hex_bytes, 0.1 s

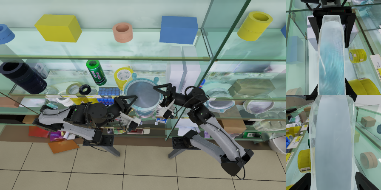R 46 540 338, -96 -13 24, 14 -99 5, 71. L -47 522 292, 78 16 61, -18 98 -3, 23. Camera 971, -2 86 52, 100 2 0

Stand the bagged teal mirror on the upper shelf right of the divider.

8008008008008008003BA800800800800800800FFF
